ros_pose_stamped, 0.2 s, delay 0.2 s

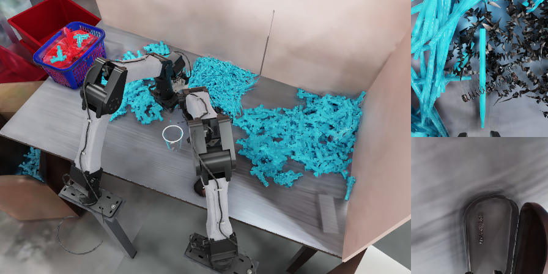R 273 -73 71, -9 -34 -94, -22 -91 35, 17. L 428 174 25, 8 -2 -100, -23 -97 0, 19. Camera -234 -290 1001, 51 24 -83, 42 -91 0
right_pose: {position: {x: 0.2731, y: -0.0727, z: 0.0705}, orientation: {x: 0.977, y: -0.116, z: -0.026, w: 0.177}}
right_gripper: {position: 0.0169}
left_pose: {position: {x: 0.4280, y: 0.1740, z: 0.0247}, orientation: {x: 0.993, y: -0.115, z: 0.039, w: 0.006}}
left_gripper: {position: 0.0186}

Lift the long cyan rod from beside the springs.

right_gripper: {position: 0.0160}
left_pose: {position: {x: 0.4370, y: 0.1700, z: 0.0105}, orientation: {x: 0.992, y: -0.115, z: 0.050, w: 0.003}}
left_gripper: {position: 0.0176}
